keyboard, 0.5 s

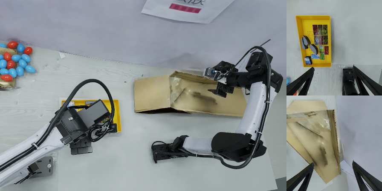R 580 641 346, -12 92 36, 11 -35 93, 91. L 83 760 105, 27 96 2, 13 -1 -99, 91. Camera 917, 36 88 32, 93 -38 0

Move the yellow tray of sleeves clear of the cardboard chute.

L> f1
